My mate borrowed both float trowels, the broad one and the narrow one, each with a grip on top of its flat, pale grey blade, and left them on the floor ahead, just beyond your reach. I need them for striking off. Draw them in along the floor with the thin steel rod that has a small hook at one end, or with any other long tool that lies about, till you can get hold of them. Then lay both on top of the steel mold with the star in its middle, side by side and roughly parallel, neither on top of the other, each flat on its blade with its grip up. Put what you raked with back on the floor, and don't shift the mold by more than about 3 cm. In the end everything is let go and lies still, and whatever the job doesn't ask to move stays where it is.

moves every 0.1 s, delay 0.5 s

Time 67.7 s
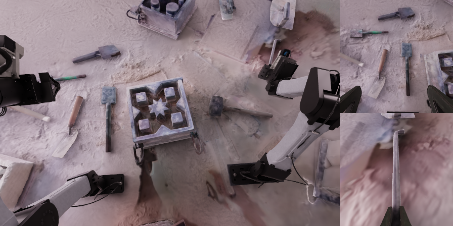C574 R622694369529562573593498464012 L414612301496587549599499510092

R503458534510505498490
R503460531509505498490
R502461532509504498490
R500460531510504498490
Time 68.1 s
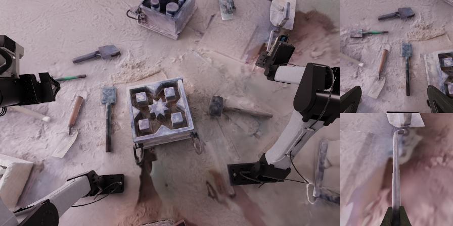C574 R619690381530564570593497463012 L414612301496587549599499510092

R500460528510504498490
R501461525510504497490
R502462524510503497490
R502462524510503498490
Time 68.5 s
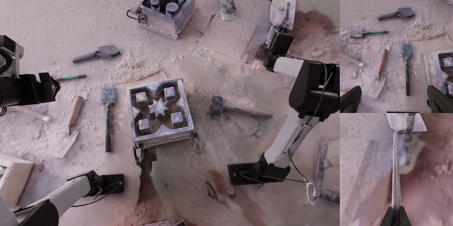C574 R618688387532565569592497460012 L414612301496587549599499510092

R502462524510503498490
R502462522510503498490
R502463519510503498490
R502464517510503498490
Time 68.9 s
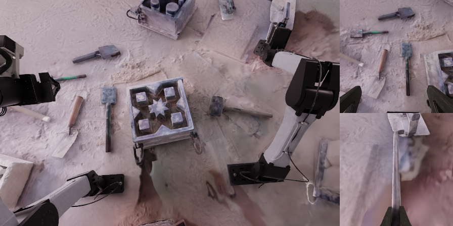C574 R617686391533566568591497459012 L414612301496587549599499510092

R503465516511502497490
R503465516511502497490
R502465515510502497490
R502469513509502498490
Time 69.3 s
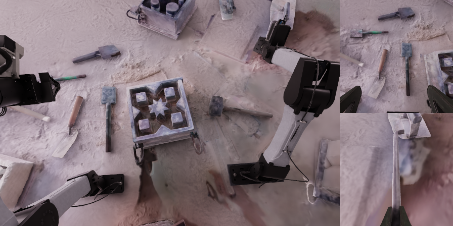C574 R617686393533566567591497458012 L414612301496587549599499510092

R501474510507501499490
R501481505505501499490
R501486502503501499490
R501487502
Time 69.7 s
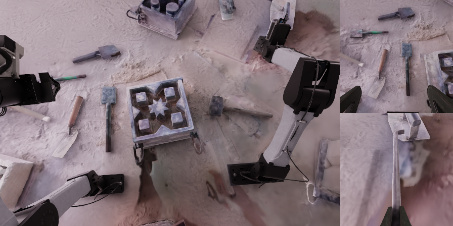C574 R618684395534564569590497458011 L414612301496587549599499510092

R500489501
R500489501
R500489501
R500491501
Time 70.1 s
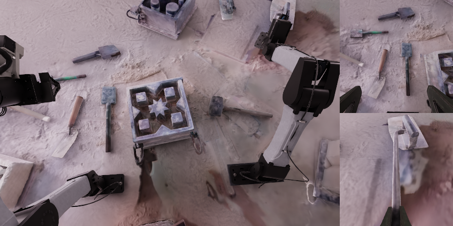C574 R618680397536561571590498456011 L414612301496587549599499510092

R499495501
hold
R500502500
hold
